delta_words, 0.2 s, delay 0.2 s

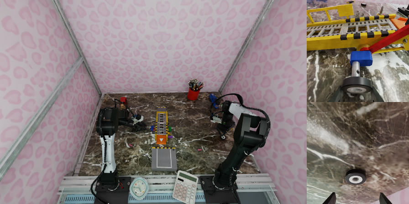R 483 822 419, 17 96 -21, 82 -2 57, 61. L -81 853 484, 93 34 -9, -6 -10 -99, 39. Camera 876, -1 76 65, 100 2 0

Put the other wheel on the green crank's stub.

R right 2 near 7 tipnear 5 ccw 1 tipright 2 open 1 L tipaway 0 close 11
